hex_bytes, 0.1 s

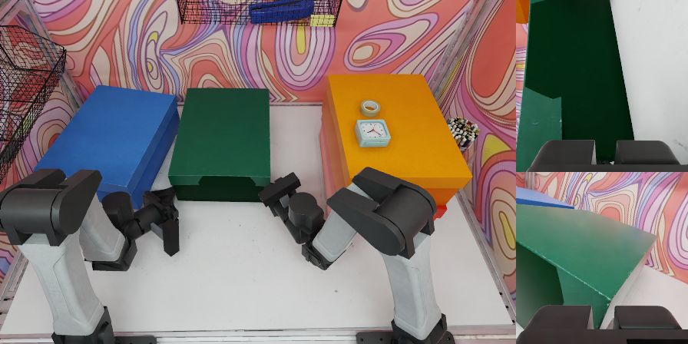R 40 724 499, -44 11 89, 85 -27 45, 0. L -225 729 493, 62 29 73, -12 95 -27, 0. Camera 768, 0 80 60, 100 -1 0

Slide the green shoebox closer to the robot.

80A7DE7C38387F77DFFFF82C80F7DC7EC8237BFFFF
